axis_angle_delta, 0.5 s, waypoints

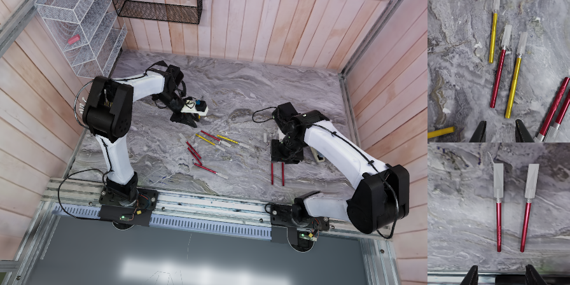R 166 -217 98, -1 1 -100, 0 -100 -1, 39. L 302 108 79, -14 -63 -77, -98 22 -1, 26. Camera -192 -1 850, 47 3 -88, 11 -99 2

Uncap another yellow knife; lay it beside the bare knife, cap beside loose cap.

right position: 0.0 0.0 0.0; gripper: 4.0
left position: -2.4 -0.9 -2.3; rotation: -0.28 0.19 -0.94 14.1; gripper: 2.7
